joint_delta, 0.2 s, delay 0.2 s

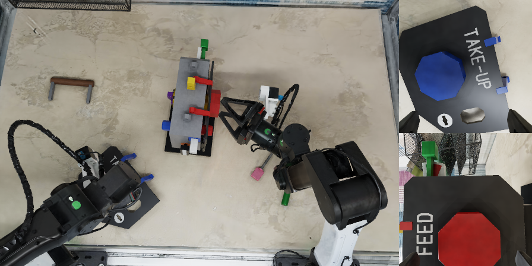R joints 17 115 31 85 -39 90, 369 -73 131, 54 84 0, 0 0 -100, 93. L joints -47 61 41 -56 -16 -72, 171 189 103, 35 2 -94, 43 -89 14, 81. Camera 33 -11 1002, 30 0 -95, 3 -100 1

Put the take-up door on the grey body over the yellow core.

R500500500500500500501 L395488441487357243501
